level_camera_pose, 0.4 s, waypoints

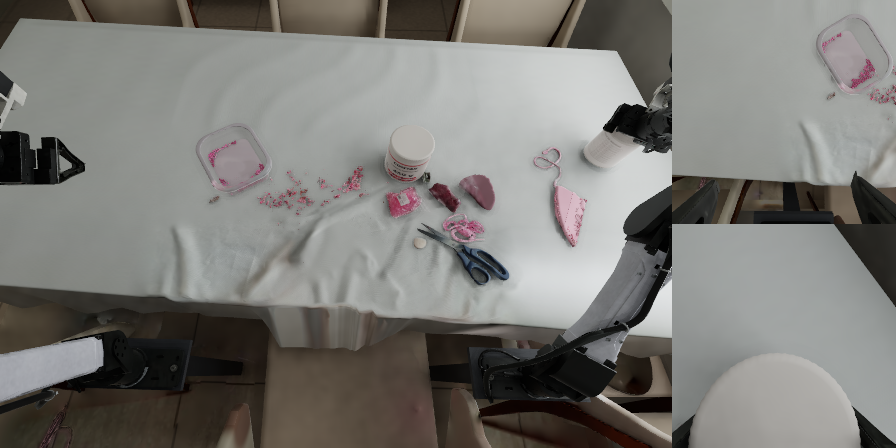R 716 619 536, 29 82 50, 86 0 -51, 86. L -443 414 288, 3 89 46, 100 -3 0, 92. Camera 712, 0 91 42, 100 0 0
R679655384529582550586500449086 L389603322503589546600497500092

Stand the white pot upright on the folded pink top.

R653645355526580554590500456072
